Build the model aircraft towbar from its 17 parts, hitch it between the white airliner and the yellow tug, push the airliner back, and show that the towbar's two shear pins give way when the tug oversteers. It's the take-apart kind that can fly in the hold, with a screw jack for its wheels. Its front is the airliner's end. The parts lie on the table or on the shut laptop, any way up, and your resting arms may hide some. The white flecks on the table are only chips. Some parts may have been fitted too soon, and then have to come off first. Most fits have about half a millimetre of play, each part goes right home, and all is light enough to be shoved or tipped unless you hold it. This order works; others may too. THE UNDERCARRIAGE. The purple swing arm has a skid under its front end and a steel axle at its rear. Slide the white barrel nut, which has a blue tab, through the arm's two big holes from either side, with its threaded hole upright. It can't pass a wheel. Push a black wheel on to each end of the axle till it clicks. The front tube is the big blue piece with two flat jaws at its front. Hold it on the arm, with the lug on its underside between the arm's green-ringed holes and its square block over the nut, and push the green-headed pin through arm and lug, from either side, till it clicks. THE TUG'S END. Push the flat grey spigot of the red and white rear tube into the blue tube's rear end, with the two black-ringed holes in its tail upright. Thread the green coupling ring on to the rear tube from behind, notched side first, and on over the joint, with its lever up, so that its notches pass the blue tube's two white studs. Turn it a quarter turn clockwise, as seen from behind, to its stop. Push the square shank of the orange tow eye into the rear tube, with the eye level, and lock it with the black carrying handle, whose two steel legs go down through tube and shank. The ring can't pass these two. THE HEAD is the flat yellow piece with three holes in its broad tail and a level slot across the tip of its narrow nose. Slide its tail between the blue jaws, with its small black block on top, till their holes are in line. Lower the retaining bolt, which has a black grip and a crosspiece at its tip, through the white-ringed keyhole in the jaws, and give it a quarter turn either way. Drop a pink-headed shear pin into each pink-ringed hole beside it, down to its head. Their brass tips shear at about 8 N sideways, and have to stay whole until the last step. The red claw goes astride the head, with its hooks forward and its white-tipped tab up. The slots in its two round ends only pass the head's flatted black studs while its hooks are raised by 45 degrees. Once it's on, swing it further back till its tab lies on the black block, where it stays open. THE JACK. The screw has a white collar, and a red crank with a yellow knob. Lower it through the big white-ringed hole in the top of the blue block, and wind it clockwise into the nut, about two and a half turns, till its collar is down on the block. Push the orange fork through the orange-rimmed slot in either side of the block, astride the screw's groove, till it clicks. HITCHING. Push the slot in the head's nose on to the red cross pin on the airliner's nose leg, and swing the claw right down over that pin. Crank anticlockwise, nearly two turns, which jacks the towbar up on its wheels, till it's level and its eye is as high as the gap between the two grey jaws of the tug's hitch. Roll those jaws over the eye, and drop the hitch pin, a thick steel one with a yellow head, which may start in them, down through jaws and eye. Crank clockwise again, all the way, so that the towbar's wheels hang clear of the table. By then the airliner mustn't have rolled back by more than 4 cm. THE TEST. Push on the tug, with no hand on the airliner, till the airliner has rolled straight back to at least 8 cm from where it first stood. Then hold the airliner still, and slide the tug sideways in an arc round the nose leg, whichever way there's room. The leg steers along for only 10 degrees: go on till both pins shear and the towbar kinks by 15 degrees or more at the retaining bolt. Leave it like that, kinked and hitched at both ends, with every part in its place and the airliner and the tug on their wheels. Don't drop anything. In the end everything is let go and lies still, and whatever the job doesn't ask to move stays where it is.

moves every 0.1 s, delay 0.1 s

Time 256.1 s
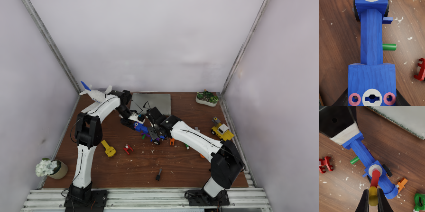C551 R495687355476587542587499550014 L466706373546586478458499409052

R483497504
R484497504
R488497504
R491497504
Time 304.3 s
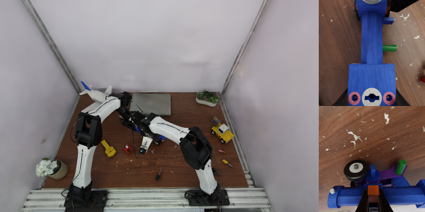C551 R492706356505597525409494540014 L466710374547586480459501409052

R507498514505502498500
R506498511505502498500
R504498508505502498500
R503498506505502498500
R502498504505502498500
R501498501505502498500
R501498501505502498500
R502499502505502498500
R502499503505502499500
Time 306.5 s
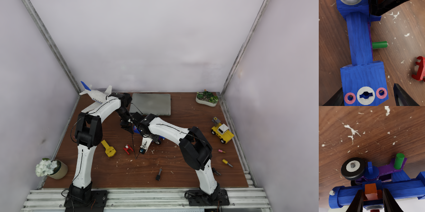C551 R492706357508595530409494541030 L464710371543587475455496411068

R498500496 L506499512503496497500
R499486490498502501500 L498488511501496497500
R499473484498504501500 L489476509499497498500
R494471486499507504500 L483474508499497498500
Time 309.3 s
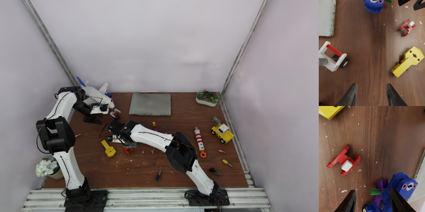C551 R459705350490592537501463593054 L416690374551586499499500400047

R460504488495523520506
R461505487494523520508
R460504486494522520505
R461504486493522520508
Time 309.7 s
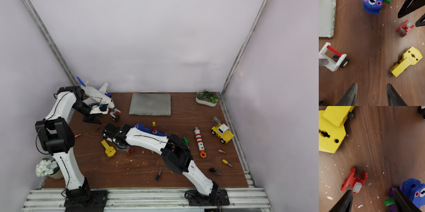C551 R452706347485592538524466591062 L416689373551586499498499400047

R461504486493522520506
R461504485493522520507
R461504485492522520500
R468502488494515516500
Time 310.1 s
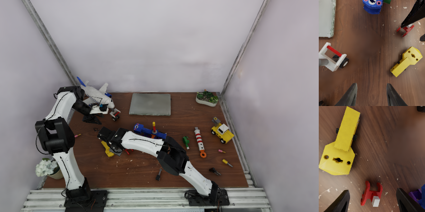C551 R443709343480591537551478583072 L416689373551586499498499400047

R470501489494514515500
R472501489494513515500
R471501489494512514500
R475501489495508512500
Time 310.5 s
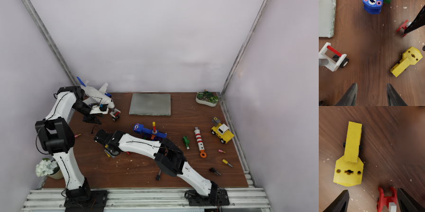C551 R439710341476590537565487575072 L416689373551586499498499400047

R476501490496506510500
R478501490497505509500
R478502490497504509500
R478502489497504508500
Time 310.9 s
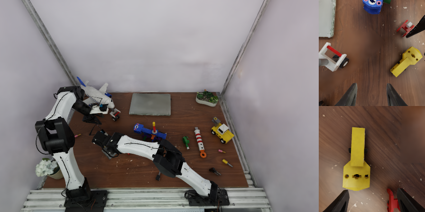C551 R436711340474590536571492570072 L416689373551586499498499400047

R478501489497504508500
R479501490497503508500
R482501492498501507500
R484500494498500506500
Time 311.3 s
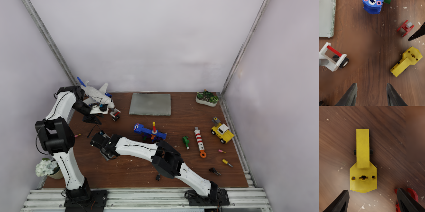C551 R434711338473589536574496567072 L416689373551586499498500400047

R485500495498499505500
R486501494499499504500
R487500494499498504500
R487500495499498504500
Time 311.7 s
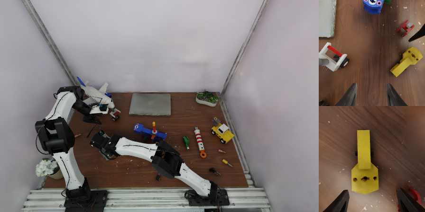C551 R433711338472589536575497566072 L416689373551586499498500400047

R488499495499498503500
R491499497
R495499498
hold
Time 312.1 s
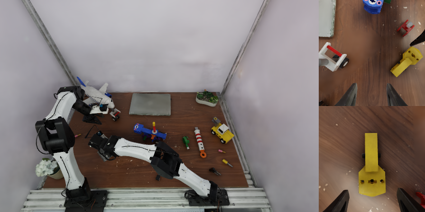C551 R430711337469589535574499567072 L416689373552586499498499400047

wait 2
R499507505
R497513508
R496514509
R497515510
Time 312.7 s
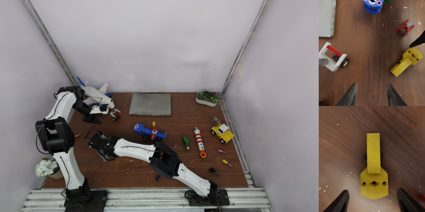C551 R429714337469589534574500567072 L416689373552586499498499400047

R497511509
R497508509
R497506510500500500500
R499504510
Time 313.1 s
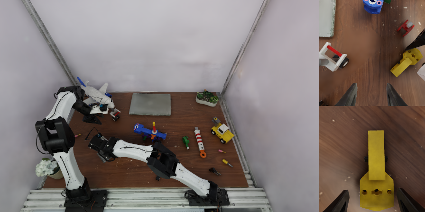C551 R427718338469589534574500567072 L416689373552586499498499400047

R500505509
R504508508
R503510508
R503508507
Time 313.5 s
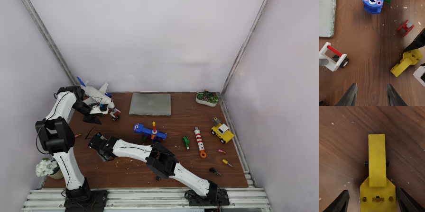C551 R426719339469589534574501567072 L416689373552586499498499400047

R503505507
R502501507
R502500506
R502500506
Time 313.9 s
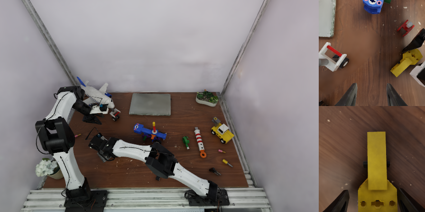C551 R426721339469589533574500567072 L416689373552586499498499400047

R502500505
R502500504500500499463
R501501501500500499463
R501501499500500499480
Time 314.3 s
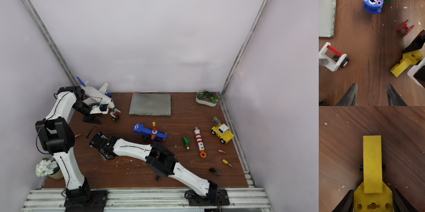C551 R426721341469589534574500567050 L416689373552586499498499400047

R502501498500500499487
R502501499500500499487
R502501499500500499487
R502501499
R502501499
R502501499
R502501499
R503501500
R503501500
R503501500
R502501499
R502501499
R502501500
R503501500
R503501500
R502501499
R502501499
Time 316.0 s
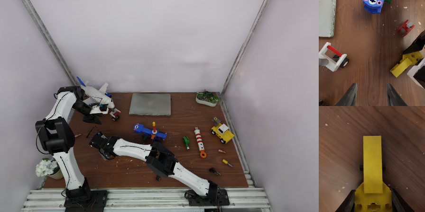C551 R426721341469589534574500567050 L416689373551586499498499400047

R502501500
R502501500
R502501500
R502501500
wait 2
R503491499499501499490 L485500500500495500500
R504482498498502499490 L470501501500491500500
R505475498497502499490 L462501501500489500500
R502468504494505505490 L457501498500487500500
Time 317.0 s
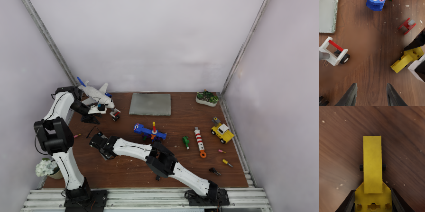C551 R429720340472590533574498567050 L412689374551586501503500400047

R497463511493508512490 L458500497500487500500
R492460516493510517490 L462500496500488500500
R492453521491513521490 L476500496500492500500
R493448523490515525490 L489500498500497500500
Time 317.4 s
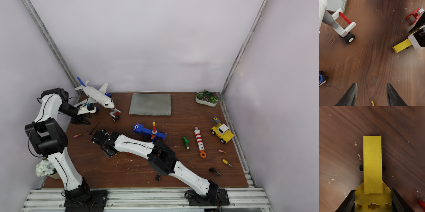C551 R433719343476593528579502561050 L398689373551586509517500402047

R495443524489516527490 L499500498
R495442524489516528490
R493442524489516529490 L501500498
R493444523489516529490 L501500498
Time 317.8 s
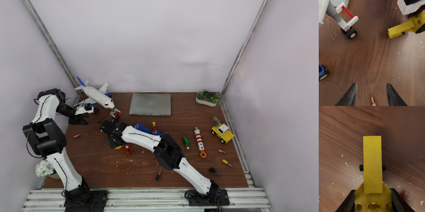C551 R439712350470593522588518544050 L396689373550586510519500402047

R495445521489516528490
R496444521489515529490
R497442521490515529490
R498440522490515530490
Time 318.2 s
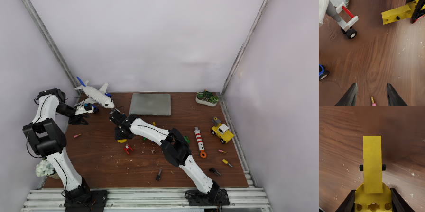C551 R445706356461591516591535522050 L396689373550586510519500402047

R499439522491514530490
R500439521491514530490
R502440520491513530490
R502440519491512530490
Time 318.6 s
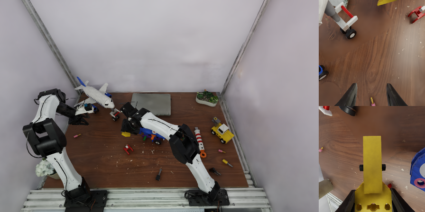C551 R453699363449585512585552496050 L396690373550586510519500402047

R504441518491512530490
R506442517492511530490
R508442515492511530490
R510442514492510530490
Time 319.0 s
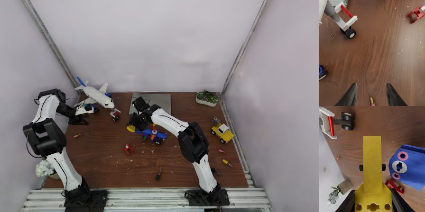C551 R462693368438578510573562473050 L396690373550586510519500402047

R511442513493509530490
R513443512493509530490
R515444509493508530490
R516444507493507530490
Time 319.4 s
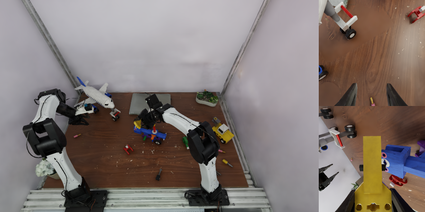C551 R472689370427568510556567451050 L396690373550586510519500402047

R517445504494506529490
R515447502496504527490
R510450501498502524490
R506454501501500521490
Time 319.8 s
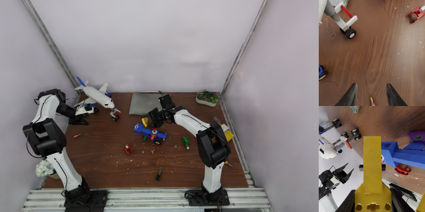C551 R481685371419558511539567437050 L396690373550586510519500402047

R504457500503499518490
R503460499505499516490
R502461500506499514490
R500461501507498513490
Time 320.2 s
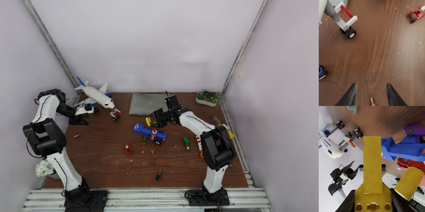C551 R485684370416552511531564430050 L396690373550586510519500402047

R500461502507498513490
R501463502508498512490
R501465501507498512490
R499464501508497511490
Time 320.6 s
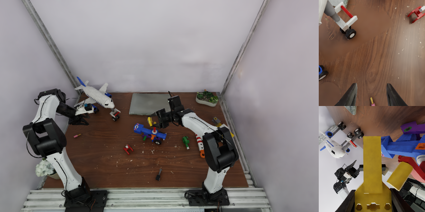C551 R488683370414550512526563427050 L396690373550586510519500402047

R496464502509496511490
R494464502510496510490
R493465502511496509490
R493466502511496509490
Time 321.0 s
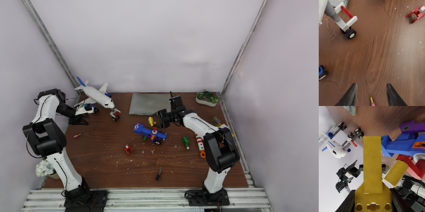C551 R489683369414549512525562425050 L396690373550586510519500402047

R493466502511496509490
R494469503510496508490
R495478503508497506490
R497487504505499504490
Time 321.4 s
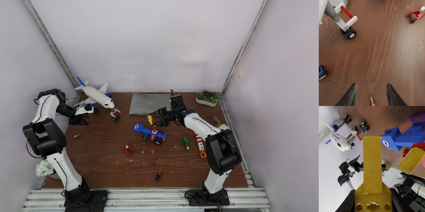C551 R488676369410543512523568430050 L396690373550586510519500402047

R498492504503500502490
R499495503
R500498502
R500498502
